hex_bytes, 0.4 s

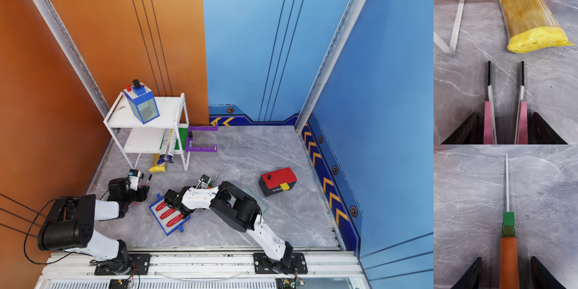R -58 861 424, 38 63 68, 87 1 -49, 53. L -380 866 454, 10 64 76, 99 0 -14, 63. Camera 879, 0 76 64, 100 1 0

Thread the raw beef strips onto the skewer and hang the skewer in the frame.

82F7FF7DA7EF8117EBFFF81E7FE7DF8017E27FEA3D
